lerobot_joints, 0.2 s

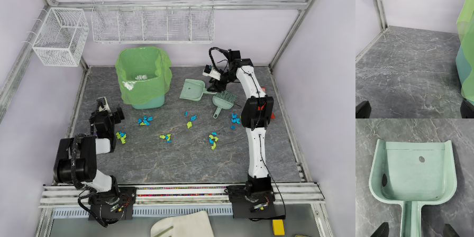R joints 5 148 141 -69 -36 -66, 540 -162 79, 17 60 -78, 96 -28 -1, 56. L joints 4 89 22 49 -7 -2, 392 353 96, 92 19 -34, 21 -98 2, 90. Camera -124 31 935, 48 -2 -88, -2 -100 1
{"right_j1.pos": 4.7, "right_j2.pos": 148.2, "right_j3.pos": 141.4, "right_j4.pos": -68.9, "right_j5.pos": -36.2, "right_j6.pos": -65.8, "right_grip.pos": 63, "left_j1.pos": 4.1, "left_j2.pos": 89.3, "left_j3.pos": 21.7, "left_j4.pos": 48.9, "left_j5.pos": -7.1, "left_j6.pos": -2.5, "left_grip.pos": 100}

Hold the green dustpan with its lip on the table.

{"right_j1.pos": 4.6, "right_j2.pos": 148.7, "right_j3.pos": 142.1, "right_j4.pos": -70.0, "right_j5.pos": -37.1, "right_j6.pos": -65.9, "right_grip.pos": 63, "left_j1.pos": 4.1, "left_j2.pos": 89.3, "left_j3.pos": 21.7, "left_j4.pos": 48.9, "left_j5.pos": -7.1, "left_j6.pos": -2.5, "left_grip.pos": 100}
